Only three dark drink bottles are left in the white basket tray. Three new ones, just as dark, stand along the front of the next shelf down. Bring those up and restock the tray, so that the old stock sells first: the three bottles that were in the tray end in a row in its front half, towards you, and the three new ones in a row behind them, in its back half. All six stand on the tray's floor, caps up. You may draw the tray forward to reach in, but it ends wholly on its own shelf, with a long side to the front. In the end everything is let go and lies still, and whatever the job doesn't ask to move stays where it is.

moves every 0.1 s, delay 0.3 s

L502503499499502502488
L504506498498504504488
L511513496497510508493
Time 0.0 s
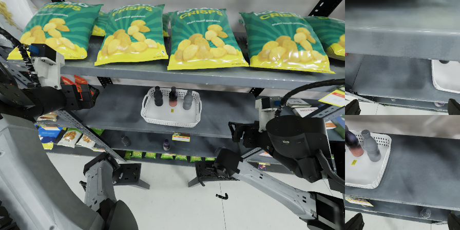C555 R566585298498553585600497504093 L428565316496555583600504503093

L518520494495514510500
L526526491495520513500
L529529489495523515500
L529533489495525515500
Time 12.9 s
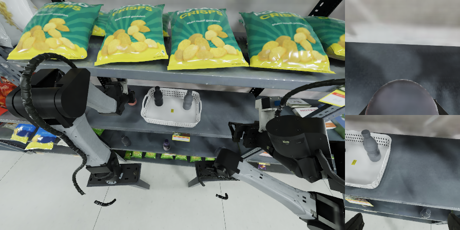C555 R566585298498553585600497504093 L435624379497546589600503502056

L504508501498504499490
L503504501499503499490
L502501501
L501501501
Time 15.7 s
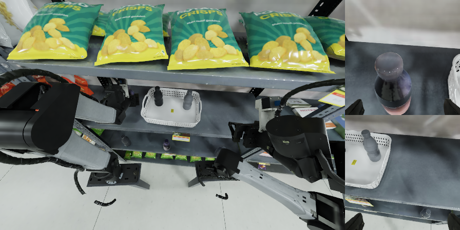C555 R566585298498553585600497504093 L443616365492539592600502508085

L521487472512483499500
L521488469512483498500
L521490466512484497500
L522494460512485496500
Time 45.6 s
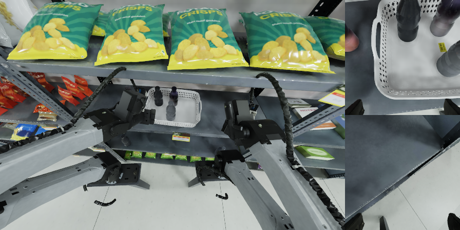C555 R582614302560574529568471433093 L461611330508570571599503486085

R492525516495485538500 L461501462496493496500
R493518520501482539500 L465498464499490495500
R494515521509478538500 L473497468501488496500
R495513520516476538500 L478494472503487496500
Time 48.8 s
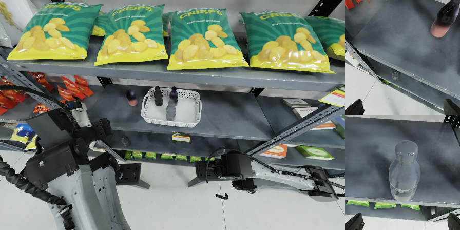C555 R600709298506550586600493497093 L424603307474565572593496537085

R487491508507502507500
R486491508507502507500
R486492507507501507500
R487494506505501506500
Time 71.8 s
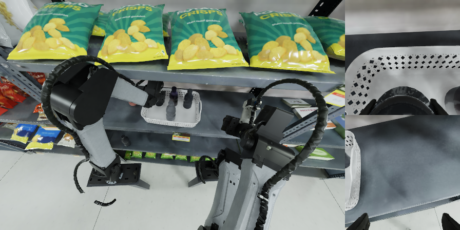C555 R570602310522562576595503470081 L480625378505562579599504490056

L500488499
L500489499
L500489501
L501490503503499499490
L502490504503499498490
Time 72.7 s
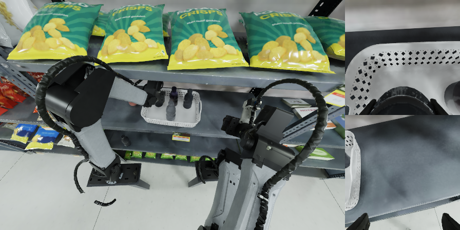C555 R570602310522562576595503470081 L480625376505564577599504490056

L500495504
L501496503
L500497502
L499499501
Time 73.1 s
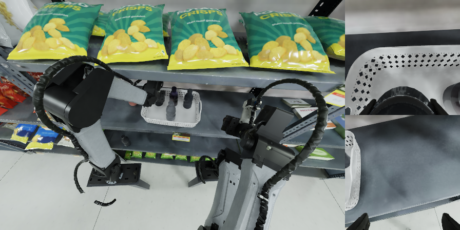C555 R570602310522562576595503470081 L480624377506562578599504490056

hold
hold
hold
hold
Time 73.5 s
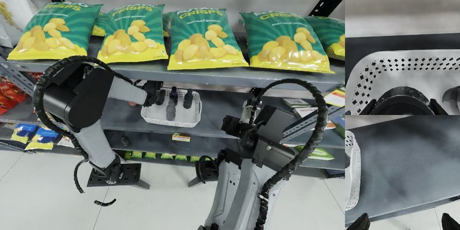C555 R570602310522562576595503470081 L480623377506561579599503490056

hold
L497500498500497501490
L494498496500494501490
L490494490501490501490
L489490484502486501490
L487487475503483502490
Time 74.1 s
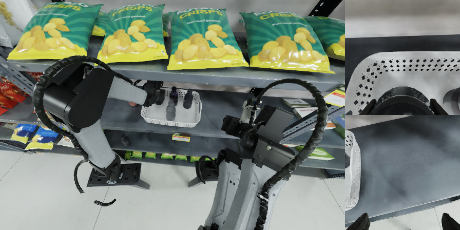C555 R570602310522562576595503470081 L479622378503560580600504493056

L483490467502481503490
L479495462501479504490
L476498460501479505490
L475499458503478507490
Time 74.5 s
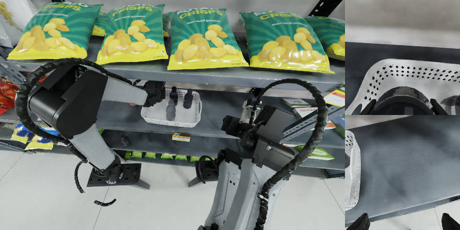C555 R570602310522562576595503470081 L479613374494553584600501506056

L475499455503479508490
L477496451505480511490
L477492448507481514490
L489486440509488518490
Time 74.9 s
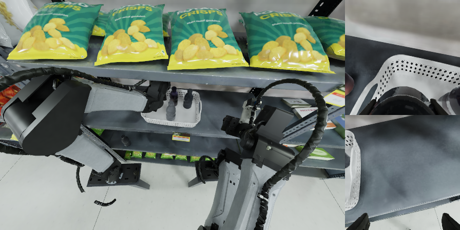C555 R570602310522562576595503470081 L477607364480547586597500523056

L499482434510494521490
L519485429508506520490
L532490429507514518490
L547502440501520509490
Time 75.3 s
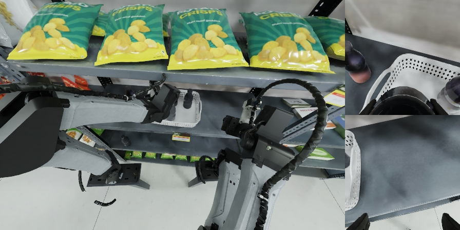C555 R570602310522562576595503470081 L479601351472536589595501530056

L558510453497522501490
L560514489492516495490
L564516519488511492490
L555530540484510498490
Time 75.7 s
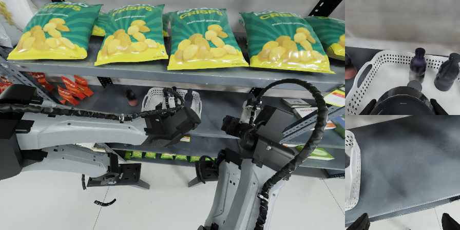C555 R570602310522562576595503470081 L500594327496528596600500504056

L544542546482512506490
L530553537481516513490
L524558526481519517490
L519557515483519516490
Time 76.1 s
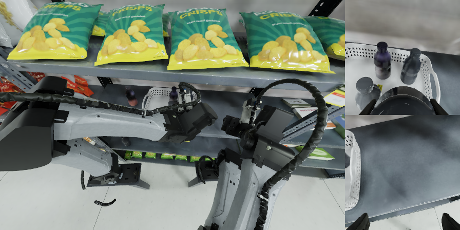C555 R570602310522562576595503470081 L517597336507538592599488497056

L515554511485517514490
L511549506489513511490
L507545504491510509490
L503540500494507507490
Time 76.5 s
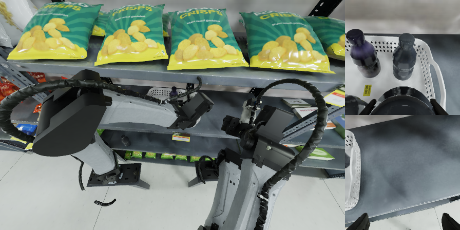C555 R570602310522562576595503470081 L522610344514552584599497485056

L500539498495505507490
L496536497496503507490
L492537496495502508490
L491533496495502508490
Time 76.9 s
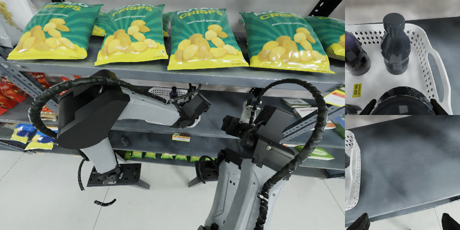C555 R570602310522562576595503470081 L525616345518556581598498479056

L491530496495502508490
L491527497495502508490
L491527496495501508490
L490528496495501509490
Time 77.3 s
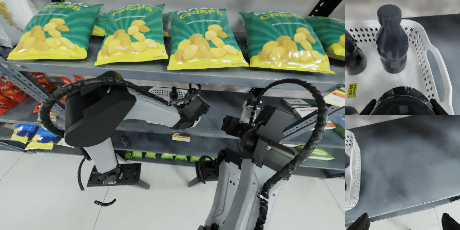C555 R570602310522562576595503470081 L526619345519556580597498478056

L491525496496501508490
L492518497497501506490
L496508498498501503490
L498501499
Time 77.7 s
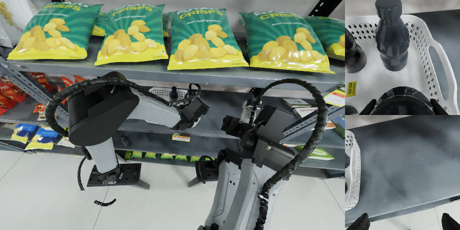C555 R570602310522562576595503470081 L524624345518559579597501477056

hold
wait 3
L499500499500500501531
L499500499500500501531
L499501499500500501527
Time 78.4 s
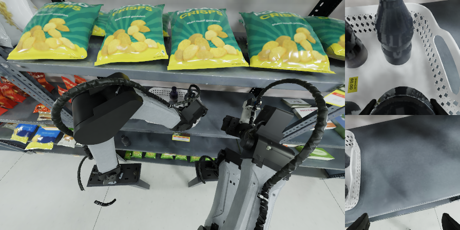C555 R570602310522562576595503470081 L524625345517560578597503476056

hold
hold
hold
hold
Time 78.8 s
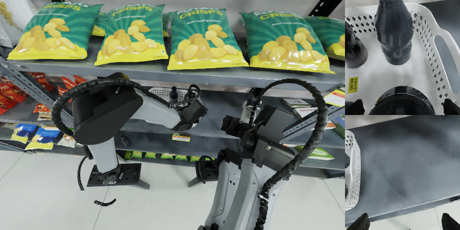C555 R570602310522562576595503470081 L524625345517560578597503476085

L497500495499499501500
L495499491
L493494480498501502500
L491488470497503502500
L486479459496509502500
L481474453495514502500
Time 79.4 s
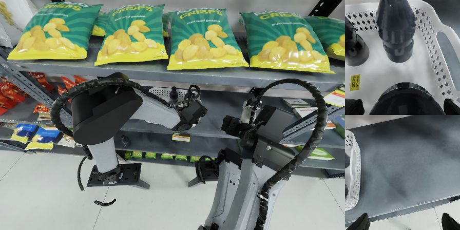C555 R570602310522562576595503470081 L522626343516562577597505476085

L462478463494517501500
L449483473494520501500
L437497494496518501500
L433505511498516501500
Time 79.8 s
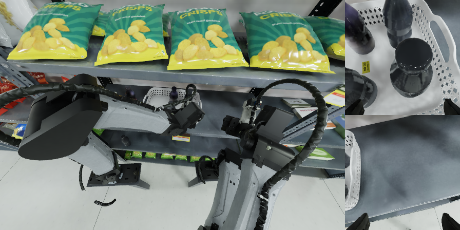C555 R570602310522562576595503470081 L515617331524563574594504466085

L437510521500515501500
L445508524502515500500
L451501523505514497500
L453495522506513495500
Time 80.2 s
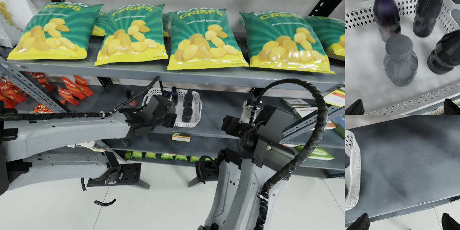C555 R570602310522562576595503470081 L487617334527567569592504461085

L452491519507510493500
L450489517507508492500
L447493509507507494500
L443498503506507495500
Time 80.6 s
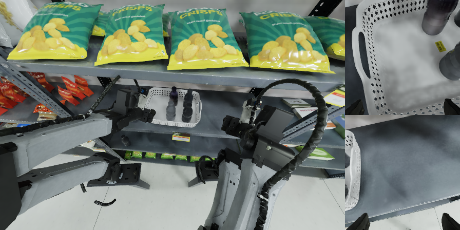C555 R570602310522562576595503470081 L462619343526567570593503463085

L441507493505506498500
L439514486504506499500
L441518477505505501508
L442522471506504501508
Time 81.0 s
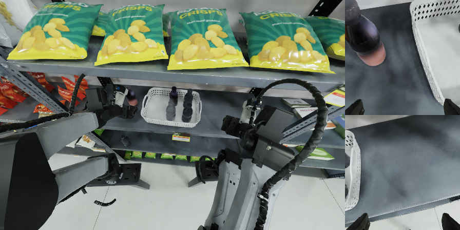C555 R570602310522562576595503470081 L437620344522564574596500472085

L444522466508501503500
L444523463509499504500
L451532462509499504500
L456540463508499503500
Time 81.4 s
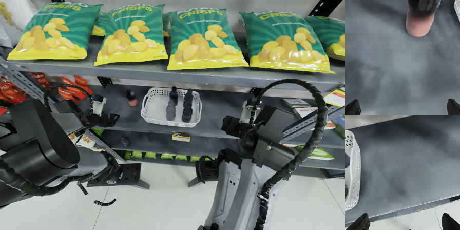C555 R570602310522562576595503470081 L411629334513565575598501482092

L469549474509503502500
L477551485511507503500
L486554498513510505500
L492556504514511506500
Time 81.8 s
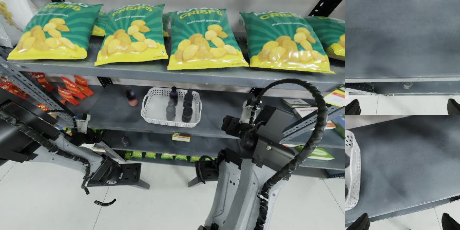C555 R570602310522562576595503470081 L397643320507565576600498492092

L497559508514511506500
L500563509514509506500
L505567510513507505500
L511570510512505504500
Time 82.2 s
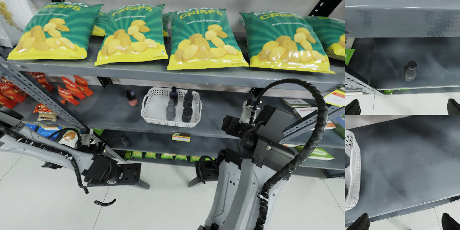C555 R570602310522562576595503470081 L393665316513562577599496487092

L516565511510504503500
L518560513509503502500
L519543516509503501500
L518531517508502499500
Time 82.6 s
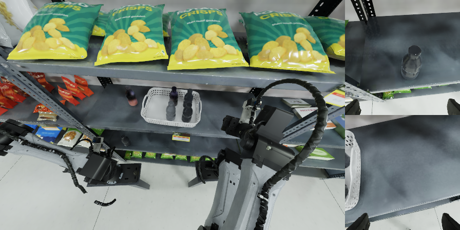C555 R570602310522562576595503470081 L395694316515559580598500481092

L516515516508502498500
L514508515507501497500
L513502512506501496500
L514500509506501495500
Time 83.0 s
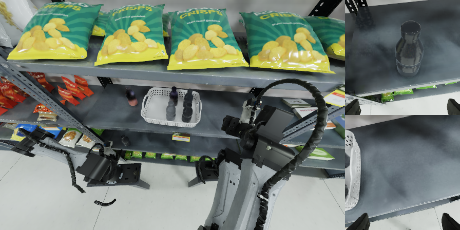C555 R570602310522562576595503470081 L399708319516558580598503478092

L514499505505501494500
L514499503505501494500
L516499502504501493500
L516499502504502493500
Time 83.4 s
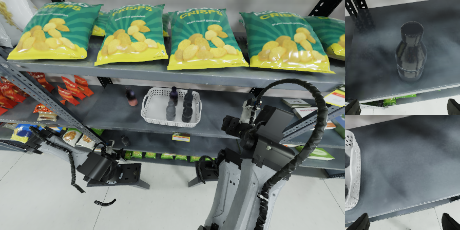C555 R570602310522562576595503470081 L399709322515557581597506478092

L517499502504502493500
L515498502504502494500
L511498501503501495500
L505498501502501497500
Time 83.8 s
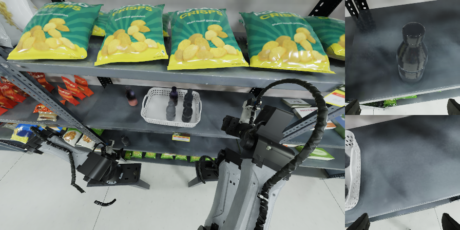C555 R570602310522562576595503470081 L400709322516555582598505478092

L501498501
hold
hold
hold
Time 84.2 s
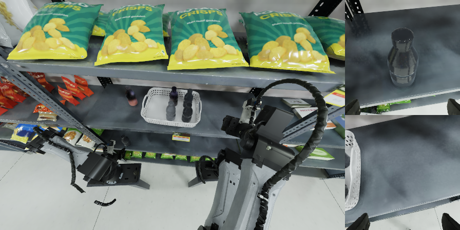C555 R570602310522562576595503470081 L402709323518552583597501477092

hold
hold
hold
hold
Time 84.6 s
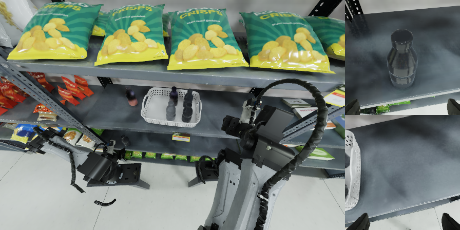C555 R570602310522562576595503470081 L403709323519552583597501477092

L495500503500499502500
L491501506500497502500
L492505514499497502500
L494509520499497501500
L501516525498497501500
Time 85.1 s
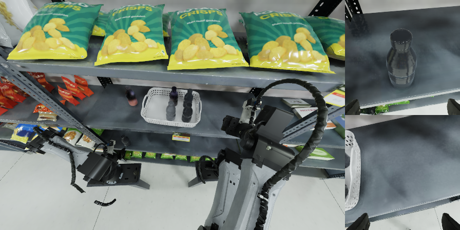C555 R570602310522562576595503470081 L403709323519552583597500477092

L506521527497496500500
L506521528497495500500
L503519529498495501500
L498515527499494502500
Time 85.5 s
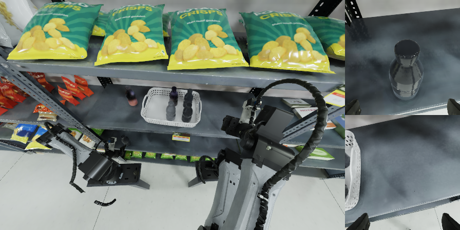C555 R570602310522562576595503470081 L404712331521551583597500475092

L497513524499494502500
L496510516499494502500
L496508510499495502500
L494505504499495502500
